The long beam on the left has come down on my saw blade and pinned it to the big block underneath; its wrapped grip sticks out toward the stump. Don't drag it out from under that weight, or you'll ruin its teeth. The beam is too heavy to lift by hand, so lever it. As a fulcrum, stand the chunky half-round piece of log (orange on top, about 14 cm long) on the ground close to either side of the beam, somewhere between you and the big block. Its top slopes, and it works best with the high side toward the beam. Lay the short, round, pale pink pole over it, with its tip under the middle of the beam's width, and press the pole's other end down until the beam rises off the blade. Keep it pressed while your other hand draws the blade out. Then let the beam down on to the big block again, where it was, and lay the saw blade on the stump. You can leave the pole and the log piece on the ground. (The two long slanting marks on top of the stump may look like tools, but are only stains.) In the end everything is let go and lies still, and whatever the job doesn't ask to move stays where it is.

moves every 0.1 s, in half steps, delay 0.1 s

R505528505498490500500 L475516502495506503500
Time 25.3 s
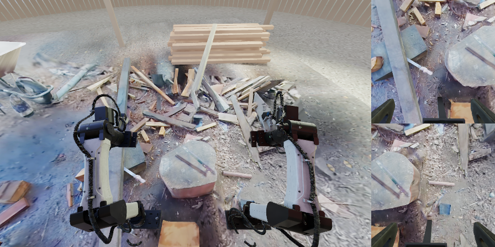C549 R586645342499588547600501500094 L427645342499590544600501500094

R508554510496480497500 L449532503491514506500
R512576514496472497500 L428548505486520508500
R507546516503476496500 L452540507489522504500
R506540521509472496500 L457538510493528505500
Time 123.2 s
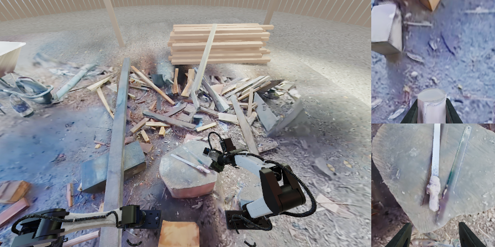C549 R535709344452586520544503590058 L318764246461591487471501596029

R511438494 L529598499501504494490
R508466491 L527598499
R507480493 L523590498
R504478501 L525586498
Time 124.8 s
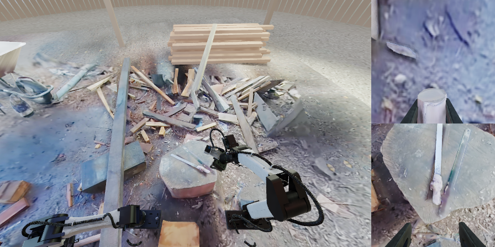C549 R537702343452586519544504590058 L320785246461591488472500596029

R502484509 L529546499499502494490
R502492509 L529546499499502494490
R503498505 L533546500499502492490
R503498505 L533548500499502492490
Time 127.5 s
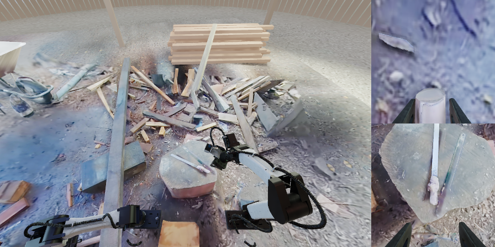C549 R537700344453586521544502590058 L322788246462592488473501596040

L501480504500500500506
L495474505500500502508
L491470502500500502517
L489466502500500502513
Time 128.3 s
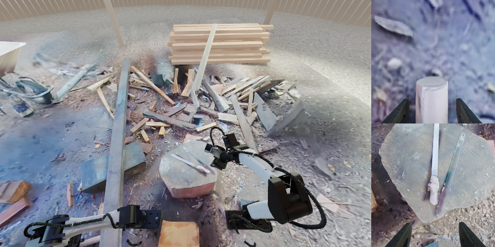C549 R537700344453586521544502590058 L327788247466593489473502596058

L476358500499500508500
L479354502499500508500
L493360505
L509370508
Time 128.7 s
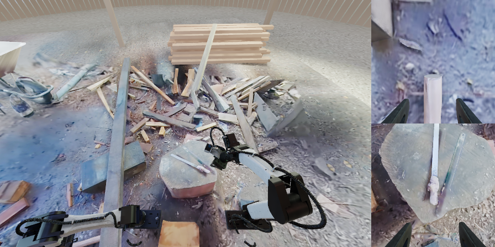C549 R537700344453586521544502590058 L324770247461591488473501596058

L516376511
L516376511
L514406511
L511438508
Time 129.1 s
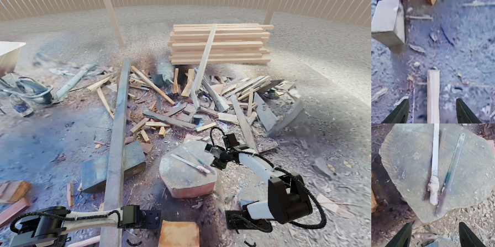C549 R537700344453586521544502590058 L324756247460591488473501596058

L512466510
L518480511501500492500
L512476510
L511476508
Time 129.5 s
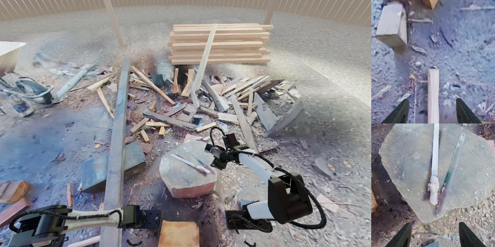C549 R537700344453586521544502590058 L325754247461591488473501596058

L506474509
L504472509
L504472509
L504472509
L504472509
L504472509
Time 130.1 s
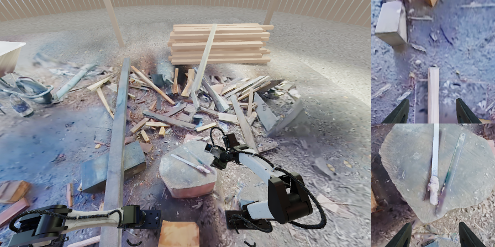C549 R537700344453586521544502590058 L326754247462592488473501596058

L502472509
L497474504
L495484503
L499498504
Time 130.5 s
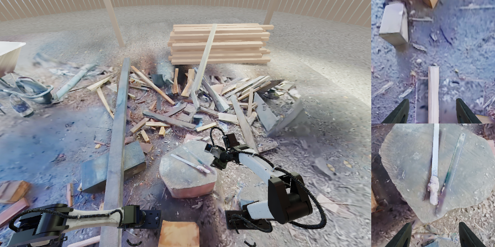C549 R537700344453586521544502590058 L326750247462592488473501596058

L503504505
L501504504
L501504504
L501504504
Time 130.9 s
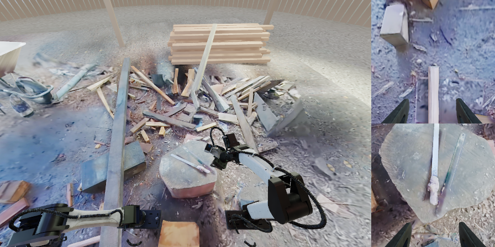C549 R537700344453586521544502590058 L326750247462592488473501596058

L499504504
L499504504
L499504504
L499504504
L499504504
L499504504
L499504504
L499504504
L500504502
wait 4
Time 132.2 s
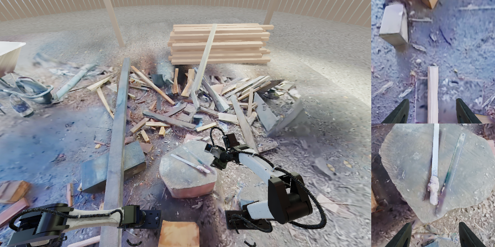C549 R537700344453586521544502590058 L326750248462592488473501596058

hold
hold
hold
hold
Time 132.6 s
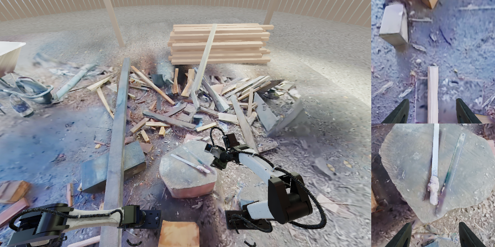C549 R537700344453586521544502590058 L326750248462592488473501596058

done
